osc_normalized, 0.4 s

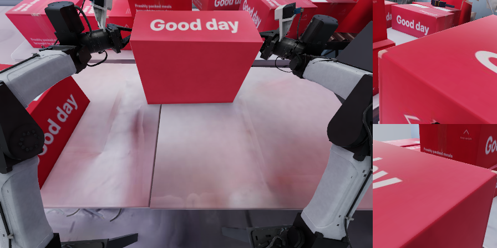R 616 -288 273, 68 73 -4, 73 -68 4, 0. L 628 137 282, 58 -81 -7, -80 -58 15, 0. Camera 69 -4 555, 54 -6 -84, -6 -100 3

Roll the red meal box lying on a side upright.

[-0.458, 0.043, 0.062, 0.088, 0.433, 0.015, 1.00, -0.462, -0.030, 0.041, 0.005, 0.107, -0.137, 1.00]
